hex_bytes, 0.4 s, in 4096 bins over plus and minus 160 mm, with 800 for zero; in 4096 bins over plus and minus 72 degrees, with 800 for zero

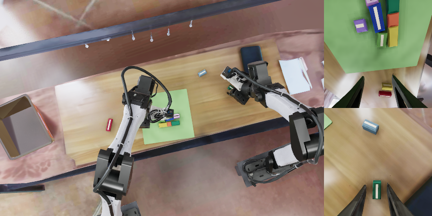R 270 1290 360, -40 87 29, 58 -1 81, 40. L -78 1263 243, 0 100 0, -1 0 -100, 56. Camera 1304, 0 98 21, 100 0 0

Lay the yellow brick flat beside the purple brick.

80080080080080080090F6069628B180B66889462D
